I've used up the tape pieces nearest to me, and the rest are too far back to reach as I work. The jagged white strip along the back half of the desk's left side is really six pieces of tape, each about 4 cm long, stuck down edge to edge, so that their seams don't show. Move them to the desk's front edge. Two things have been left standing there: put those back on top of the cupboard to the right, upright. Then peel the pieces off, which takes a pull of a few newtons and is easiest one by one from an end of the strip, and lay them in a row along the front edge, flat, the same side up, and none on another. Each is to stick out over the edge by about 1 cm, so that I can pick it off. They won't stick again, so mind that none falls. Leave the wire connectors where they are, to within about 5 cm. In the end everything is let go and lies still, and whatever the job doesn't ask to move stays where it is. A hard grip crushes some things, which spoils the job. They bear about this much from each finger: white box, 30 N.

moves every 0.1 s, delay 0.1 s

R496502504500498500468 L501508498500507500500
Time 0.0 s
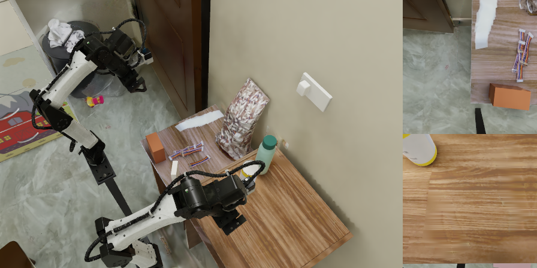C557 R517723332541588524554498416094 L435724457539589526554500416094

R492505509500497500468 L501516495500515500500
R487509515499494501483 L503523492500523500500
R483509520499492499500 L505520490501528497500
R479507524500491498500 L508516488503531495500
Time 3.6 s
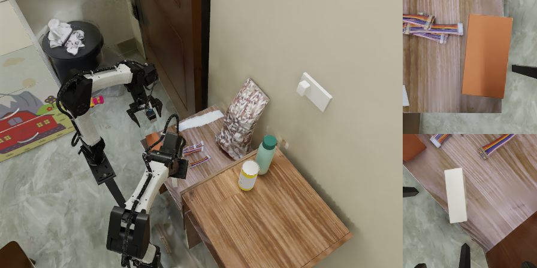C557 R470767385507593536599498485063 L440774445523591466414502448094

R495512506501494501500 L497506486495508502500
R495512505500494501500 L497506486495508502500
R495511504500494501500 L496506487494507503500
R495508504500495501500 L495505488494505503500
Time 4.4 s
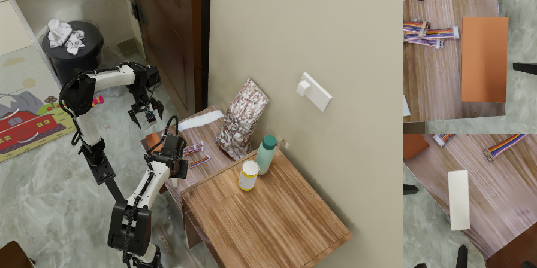C557 R469770387505593537600499490063 L441776444521591465411503455094

R497503501 L494501489495503503500
R498502501 L494501489495502503500
L494500490495501503500
L494499491495500503500
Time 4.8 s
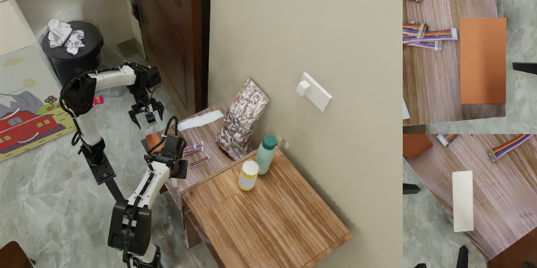C557 R469771387504593537600499492063 L440777442519591463410501456094

L496499493496500502500
L498499495
L500498497
L501499498
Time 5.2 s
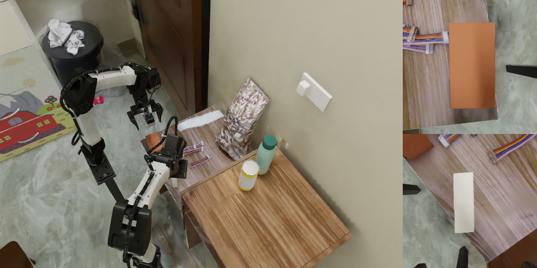C557 R469771387504593538600499492063 L439777441517590461410498457094

L501499499
L502499500
hold
hold
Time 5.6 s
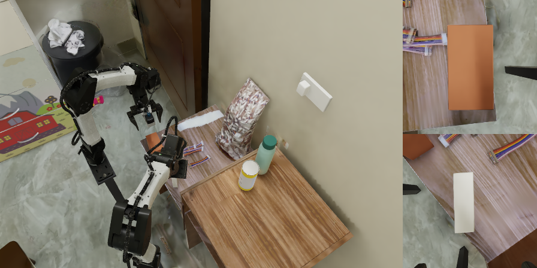C557 R469771387504593537600499492063 L439777441517590460410498457094

hold
hold
R499506502 L501506498499500499500
R498512504502500500500 L502512496497500498500
R497521508505499500500 L504522492495500497500
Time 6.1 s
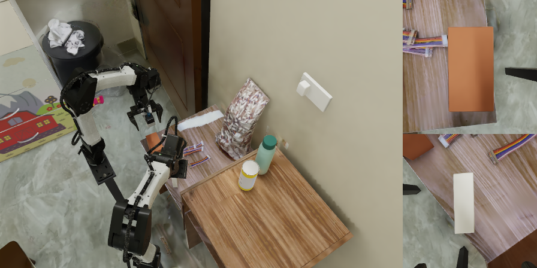C557 R469772387504593538600499492063 L439777439517589458410497456094

R496527512507499500500 L508529492494500495500
R497530519508499499500 L513534491497500494500
R498528524508500499500 L517534492499500493500
R500522525508500499500 L518529494502500493500
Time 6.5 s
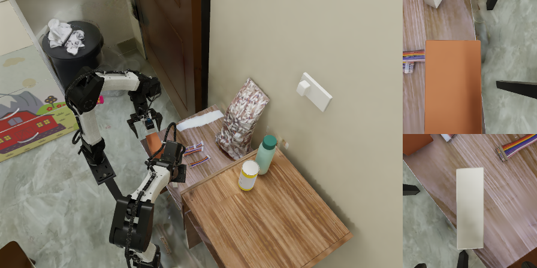C557 R467784389503592539600499495063 L438787433516585449409492458094

R502517523507501499500 L518525498503498493500
R503512520507502500500 L517521500504497494500
R502510517505502500500 L515518501504497495500
R502509513504502500500 L514516501504497496500
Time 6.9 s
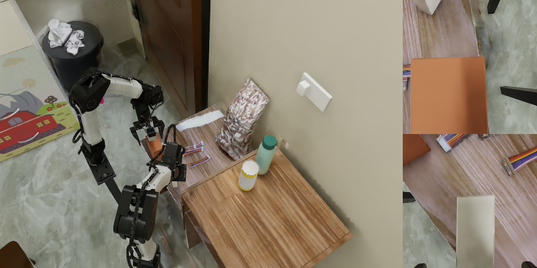C557 R467790394503590543600499495063 L441794430518584449409495460094

R501508511503502501500 L513513502503496496500
R501507509503502501500 L512512502503496497500
R500507507 L511511503503497497500
R500507506 L511511502503497497500
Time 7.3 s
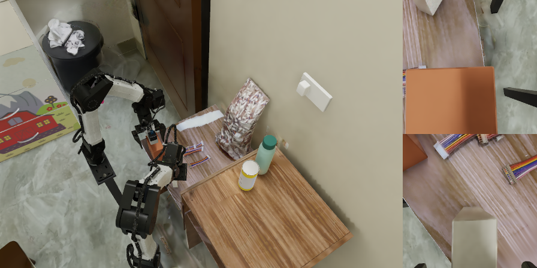C557 R468793396503590544600498495063 L442797429519584450409496459094

R500507506 L510511502502497497500
R500505506 L509508502502497498500
R499503504 L509506504502497498500
R499500503 L508503505503497497500
